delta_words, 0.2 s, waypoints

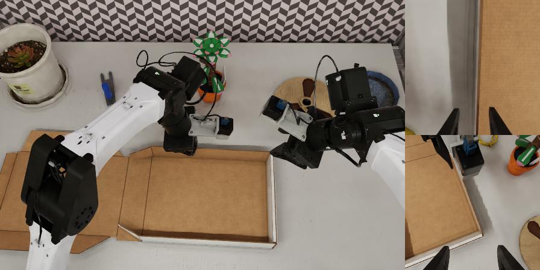R 157 680 337, -54 79 28, 40 -5 91, 52. L -32 788 381, 23 97 -2, -4 -1 -100, 33. Camera 851, 0 89 46, 100 0 0

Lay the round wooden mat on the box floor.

R right 2 up 17 away 16 tipaway 3 cw 4 tipleft 4 open 1 L left 4 up 33 near 6 tipleft 1 open 1
